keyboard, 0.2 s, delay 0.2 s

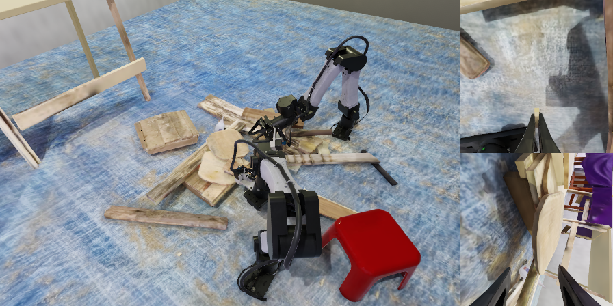R 96 757 857, -89 38 -26, -34 -92 -19, 55. L 89 770 525, -9 99 11, 73 -1 68, 2. Camera 844, 0 70 71, 100 0 0

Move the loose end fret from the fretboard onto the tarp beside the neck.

L> d12 f5 s7 k3 q1 l3 x2
